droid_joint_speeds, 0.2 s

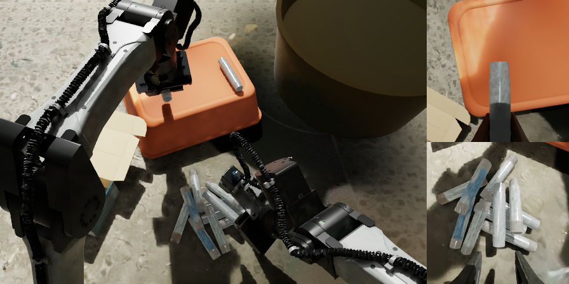R joints 32 64 31 -26 -9 -13, 213 -67 79, 35 40 -84, 74 -67 -2, 38. L joints -20 120 117 -67 -11 -31, 461 93 176, 37 6 -93, 21 -98 2, 20. Camera 0 4 720, 51 -2 -86, -1 -100 1

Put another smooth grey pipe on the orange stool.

[0.01, -0.02, -0.03, 0.04, 0.02, 0.02, 0.59, -0.01, 0.12, 0.06, 0.08, -0.08, -0.23, 1.00]
